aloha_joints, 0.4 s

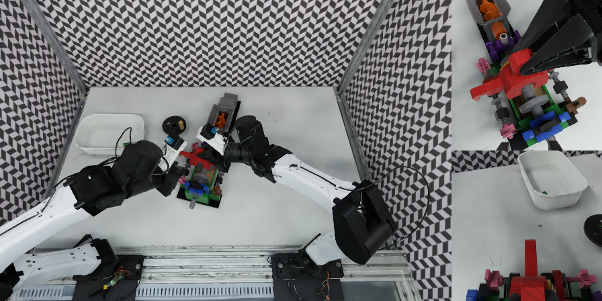R joints 36 85 55 0 -33 -20, 290 20 199, 26 87 -42, 96 -28 3, 14. L joints -52 60 60 -43 -10 -7, 216 79 241, 58 -47 -67, -64 -77 -1, 25. Camera -119 -39 880, 52 -1 -85, -1 -100 1
[-0.912, 1.050, 1.053, -0.745, -0.179, -0.130, 0.24, 0.629, 1.476, 0.967, -0.006, -0.571, -0.347, 0.13]

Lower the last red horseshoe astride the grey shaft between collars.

[-0.912, 1.087, 1.107, -0.821, -0.174, -0.149, 0.23, 0.631, 1.505, 0.934, 0.021, -0.584, -0.347, 0.00]
